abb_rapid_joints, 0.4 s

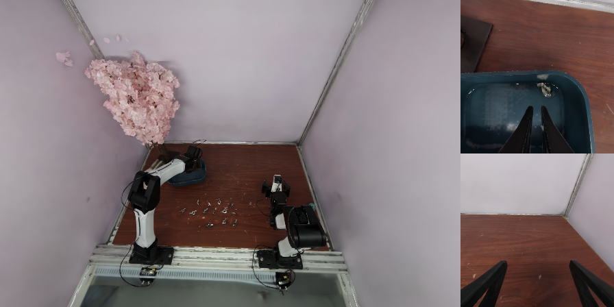R joints 3 89 11 68 10 -1, 363 -318 111, 97 -13 -22, -12 -99 7, 93. L joints -20 120 90 -31 -17 -27, 487 174 71, 51 9 -86, 17 -98 0, 14. Camera -101 -86 930, 63 3 -77, 3 -100 -1
T_ROB_R: MoveAbsJ [2.7,89.5,10.6,67.7,10.3,-1.3], vmax, fine, tool0;
T_ROB_R: g_MoveTo 92.7;
T_ROB_L: MoveAbsJ [-20.1,119.8,89.6,-31.1,-16.5,-26.9], vmax, fine, tool0;
T_ROB_L: g_MoveTo 14.3;

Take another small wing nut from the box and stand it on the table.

T_ROB_R: g_MoveTo 92.6;
T_ROB_L: MoveAbsJ [-18.9,122.4,91.1,-26.6,-16.2,-26.4], vmax, fine, tool0;
T_ROB_L: g_MoveTo 14.0;
